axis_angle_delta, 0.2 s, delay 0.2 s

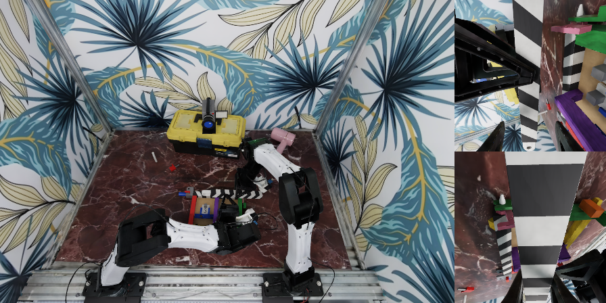R 309 -118 99, -26 36 -89, -96 -11 24, 24. L 265 -69 109, 97 11 -23, -25 17 -95, 52. Camera -109 -63 898, 62 -1 -79, 0 -100 2

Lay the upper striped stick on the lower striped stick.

right position: 0.1 0.0 0.0; rotation: 0.34 -0.94 -0.01 0.2; gripper: 1.2
left position: 1.4 0.0 -0.3; rotation: -0.71 0.53 -0.47 0.6; gripper: 5.2
